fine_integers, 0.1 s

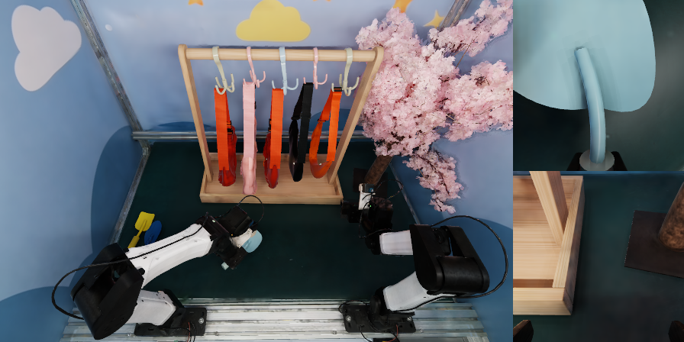R 375 -324 70, 88 -2 -47, -3 -100 -1, 96. L 178 124 61, 12 -18 -98, -71 -71 4, 20. Camera -129 62 870, 64 -1 -77, -1 -100 1
37467,-32386,6960,26896,-409,16055,9574,17758,12391,6132,27822,-11429,2714,2030

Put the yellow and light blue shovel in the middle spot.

37475,-32385,6972,26893,-409,16060,9573,19052,8175,5944,28122,-11248,3440,0
